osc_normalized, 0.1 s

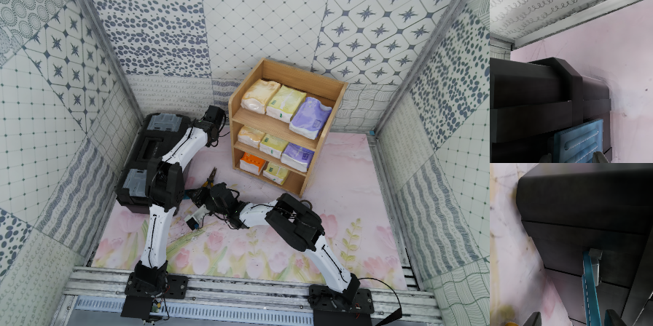R 309 232 65, 37 86 -34, 13 32 94, 46. L 563 258 133, 53 53 -67, -1 -78 -63, 30. Camera -138 0 959, 57 4 -82, 7 -100 0

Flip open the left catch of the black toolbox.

[0.000, 0.000, 0.000, 0.000, 0.000, 0.000, 0.01, -0.006, -0.027, -0.007, -0.052, 0.015, -0.015, 0.34]
